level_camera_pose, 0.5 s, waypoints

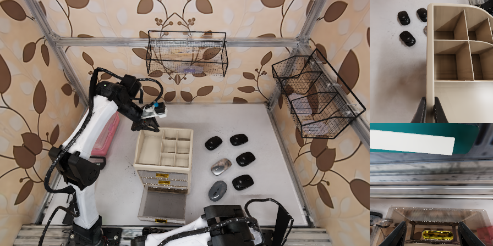R -94 823 140, 6 87 50, -100 2 9, 68. L -118 605 464, 63 77 -5, -8 0 -100, 9. Camera 883, -1 78 63, 100 1 0
R476706285506587550400502509068 L471651366563577495492500400009

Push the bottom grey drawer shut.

R476705305505585552400501508068 L471651366563577495492500400003
